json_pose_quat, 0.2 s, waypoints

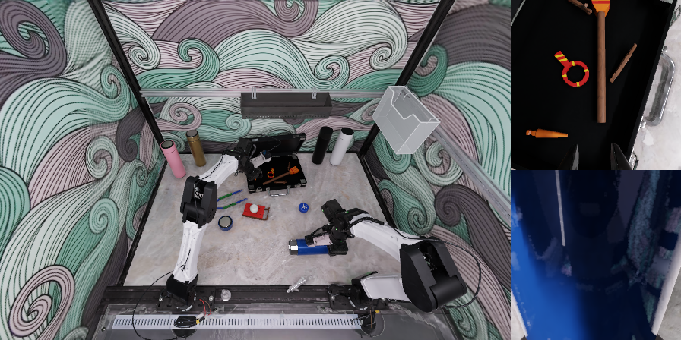R 180 -245 33, 1 -1 -100, 100 3 1, 65. L 505 40 102, 29 -51 -81, -88 -47 -1, 25. Camera -131 56 876, 65 0 -76, 0 -100 -1
{"right": {"position": [0.180, -0.245, 0.033], "rotation": [0.010, 0.696, 0.718, -0.001], "gripper": 0.065}, "left": {"position": [0.505, 0.040, 0.102], "rotation": [0.154, 0.815, -0.491, 0.268], "gripper": 0.025}}

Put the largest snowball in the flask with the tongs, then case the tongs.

{"right": {"position": [0.179, -0.239, 0.033], "rotation": [-0.002, 0.696, 0.718, 0.005], "gripper": 0.050}, "left": {"position": [0.485, 0.069, 0.101], "rotation": [0.168, 0.803, -0.499, 0.280], "gripper": 0.026}}
